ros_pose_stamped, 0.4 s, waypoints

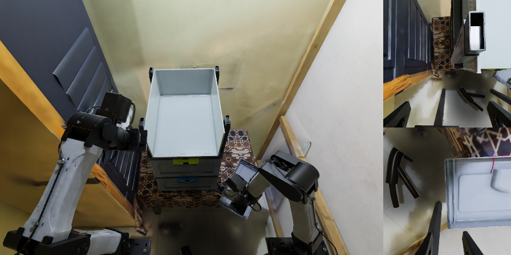R 198 -148 127, 6 9 -99, 83 -56 0, 38. L 277 267 558, 45 2 -89, 1 -100 -2, 95. Camera -94 55 1103, 62 1 -78, 0 -100 -1
right_pose: {position: {x: 0.1980, y: -0.1483, z: 0.1267}, orientation: {x: -0.882, y: -0.469, z: -0.047, w: 0.024}}
right_gripper: {position: 0.0376}
left_pose: {position: {x: 0.2772, y: 0.2673, z: 0.5580}, orientation: {x: -0.973, y: -0.001, z: -0.233, w: 0.009}}
left_gripper: {position: 0.0946}

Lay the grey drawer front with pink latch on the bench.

right_pose: {position: {x: 0.2037, y: -0.1428, z: 0.0295}, orientation: {x: -0.878, y: -0.477, z: -0.024, w: 0.021}}
right_gripper: {position: 0.0380}
left_pose: {position: {x: 0.2771, y: 0.2675, z: 0.5581}, orientation: {x: -0.973, y: -0.001, z: -0.233, w: 0.009}}
